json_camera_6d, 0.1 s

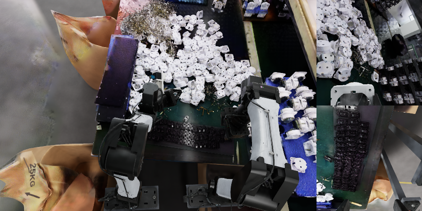R 250 95 765, -15 50 85, 8 87 -49, 53. L 89 -56 886, 73 -39 56, 57 -11 -82, 8. Camera 982, 0 -43 -90
{"right": {"position": [0.250, 0.095, 0.765], "rotation": [0.984, 0.005, 0.176, 0.083, 0.869, -0.488], "gripper": 0.053}, "left": {"position": [0.089, -0.056, 0.886], "rotation": [-0.374, -0.917, -0.141, 0.567, -0.106, -0.817], "gripper": 0.008}}

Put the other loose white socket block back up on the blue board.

{"right": {"position": [0.221, 0.083, 0.767], "rotation": [0.925, 0.071, 0.374, 0.123, 0.874, -0.469], "gripper": 0.054}, "left": {"position": [0.096, -0.049, 0.831], "rotation": [-0.457, -0.888, -0.059, 0.378, -0.134, -0.916], "gripper": 0.004}}
